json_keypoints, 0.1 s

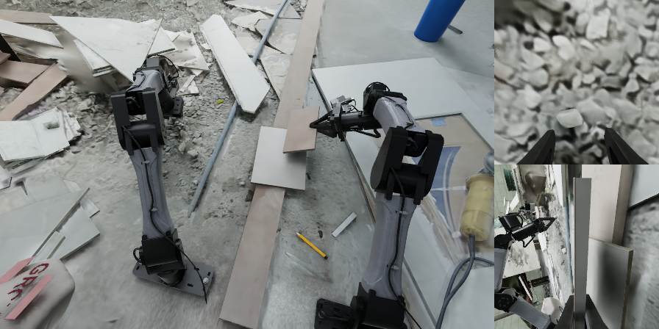R 505 -46 100, 3 90 -43, 1 -43 -90, 9. L 513 459 13, 35 5 -94, 18 -98 1, 50. Camera -128 -5 709, 57 16 -80, 27 -96 -1
{"right": {"points": [500.9, -154.3, 151.3, 504.7, -39.8, 112.8, 504.9, -52.2, 86.8]}, "left": {"points": [471.5, 452.6, 125.7, 519.4, 424.2, 13.8, 506.6, 492.9, 12.8]}}

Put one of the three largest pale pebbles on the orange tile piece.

{"right": {"points": [501.0, -154.3, 151.5, 504.8, -41.7, 108.9, 504.9, -50.3, 90.8]}, "left": {"points": [473.8, 458.4, 137.0, 527.0, 431.9, 27.0, 514.8, 501.2, 26.9]}}
